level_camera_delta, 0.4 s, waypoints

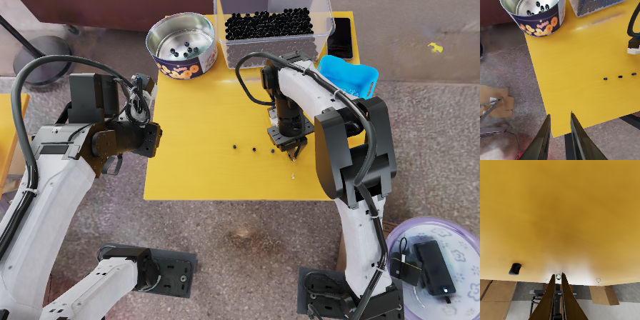R 109 697 256, 16 91 -39, 92 1 38, 7. L -213 561 264, 15 87 48, 96 0 -30, 26. Camera 713, -4 94 33, 100 4 0

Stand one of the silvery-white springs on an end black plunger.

R481468497519501508497 L500500500500500500499
